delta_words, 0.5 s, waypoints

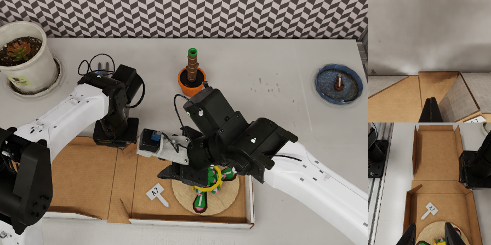R -41 641 233, -69 72 3, 5 1 100, 35. L -164 806 352, -2 100 -4, 100 1 -6, 0. Camera 851, 0 89 46, 100 0 0

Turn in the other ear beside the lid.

R right 0 close 1 L right 31 up 9 near 19 tipaway 2 ccw 1 tipright 1
